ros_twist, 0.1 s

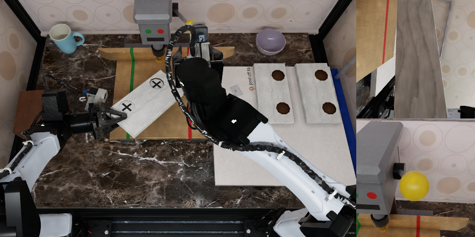R 391 -46 406, 96 7 -26, 7 -100 1, 62. L 307 156 199, 20 -96 -18, 15 -15 98, 19. Camera -6 -15 942, 39 1 -92, 0 -100 -1

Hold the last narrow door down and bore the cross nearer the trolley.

right_twist: {linear: {x: 0.000, y: 0.000, z: 0.000}, angular: {x: 0.00, y: 0.00, z: 0.00}}
right_gripper: {position: 0.062}
left_twist: {linear: {x: 0.005, y: -0.002, z: -0.030}, angular: {x: 0.00, y: 0.00, z: 0.00}}
left_gripper: {position: 0.000}
